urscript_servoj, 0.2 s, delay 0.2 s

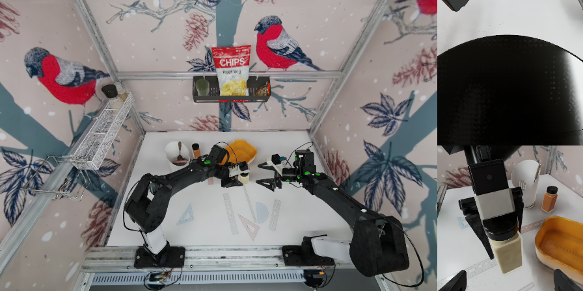R joints 8 72 43 -13 -61 -36, 278 -119 217, 23 92 -31, 96 -26 -5, 80. L joints -37 100 67 -19 37 41, 288 -39 151, 3 -78 -62, -100 1 -6, 42. Camera -123 63 880, 65 -1 -76, -1 -100 0
servoj([0.1366, 1.2571, 0.7590, -0.2211, -1.0704, -0.6311]) # right
rq_move(26) # right
servoj([-0.6484, 1.7394, 1.1772, -0.3253, 0.6506, 0.7192]) # left
rq_move(133) # left

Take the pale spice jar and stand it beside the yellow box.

servoj([0.2938, 1.3692, 0.8116, -0.0846, -0.9934, -0.5595]) # right
rq_move(27) # right
servoj([-0.6164, 1.8773, 1.3689, -0.5732, 0.8064, 0.9150]) # left
rq_move(187) # left
